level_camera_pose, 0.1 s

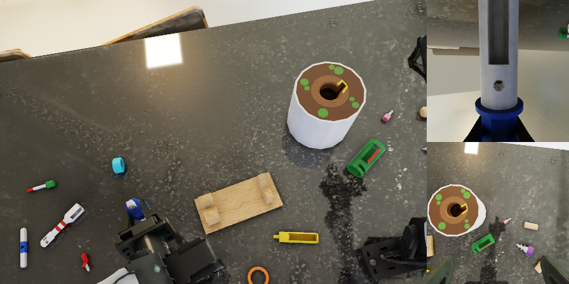R 328 520 358, -11 88 47, 97 -1 24, 92. L -215 702 158, -44 31 84, -88 1 -47, 30. Camera 844, -8 92 38, 100 8 0
R582630339489588547597499524092 L446676290456531584412501453030

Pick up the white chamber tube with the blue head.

L446677290456533583412502453000
